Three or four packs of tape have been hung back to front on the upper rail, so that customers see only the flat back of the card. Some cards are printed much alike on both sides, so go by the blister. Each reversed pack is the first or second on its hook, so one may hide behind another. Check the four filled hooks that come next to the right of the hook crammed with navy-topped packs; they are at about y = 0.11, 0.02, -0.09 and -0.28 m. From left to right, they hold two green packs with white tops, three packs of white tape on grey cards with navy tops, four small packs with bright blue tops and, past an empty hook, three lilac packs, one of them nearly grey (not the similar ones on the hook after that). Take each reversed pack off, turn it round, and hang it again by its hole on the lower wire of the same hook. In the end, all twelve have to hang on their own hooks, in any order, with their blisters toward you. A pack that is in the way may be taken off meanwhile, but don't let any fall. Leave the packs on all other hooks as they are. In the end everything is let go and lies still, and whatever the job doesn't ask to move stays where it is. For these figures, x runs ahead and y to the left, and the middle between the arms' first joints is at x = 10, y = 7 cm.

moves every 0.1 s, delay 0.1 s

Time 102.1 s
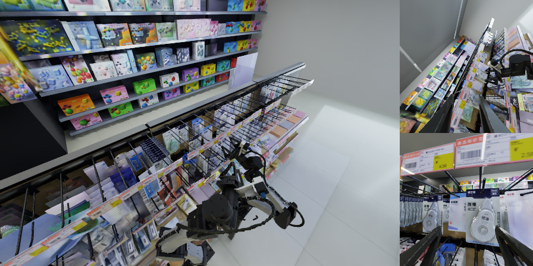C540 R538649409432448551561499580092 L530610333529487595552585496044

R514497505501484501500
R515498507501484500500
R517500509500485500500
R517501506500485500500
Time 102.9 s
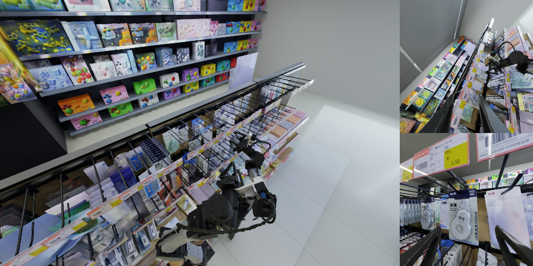C540 R545649418423449540545501589092 L530610333529487595552585496044

R495498498
R499498500502502502500
R502498502501503502500
R502497502501503502500
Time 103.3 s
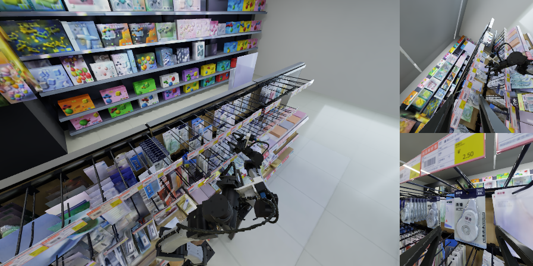C540 R543649417422450537543500590092 L530610333529487595552585496044

R502497502501503502500
R502498502501503502500
R502498502501503502500
R502498502501503503500
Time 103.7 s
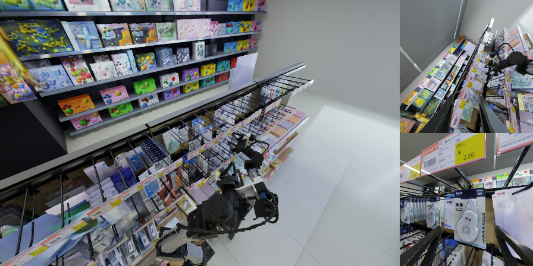C540 R543649417422450537543499590092 L530610333529487595552585496044

R502498502500503503500
R502498502500502503500
R503498502500503503500
R503498502501503503500
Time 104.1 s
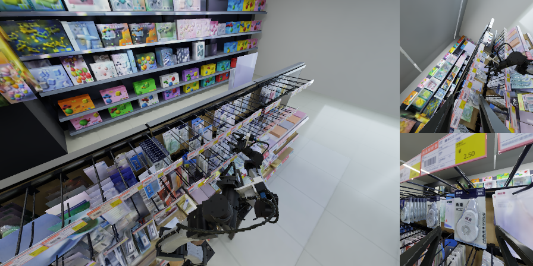C540 R543649417422450537543499590092 L530610333529487595552585496044

R503498502501503503500
R492496511500506502500
R481493521500509501500
R475494525499509501500
R478498530499511502500
